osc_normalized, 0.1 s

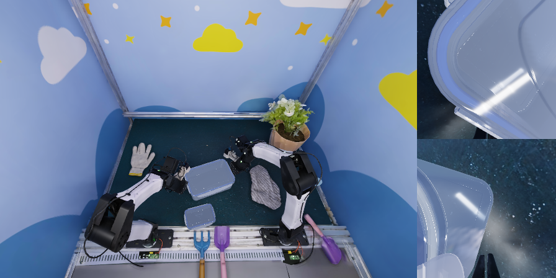R 307 -90 37, -10 42 -90, 54 -74 -40, 0. L 222 162 41, 17 -42 -89, -47 -83 30, 0. Camera -136 69 885, 63 -3 -78, -2 -100 3

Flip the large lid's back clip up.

[0.080, 0.036, -0.001, -0.003, 0.010, 0.015, 1.00, -0.018, -0.020, 0.000, 0.053, -0.070, -0.018, 1.00]
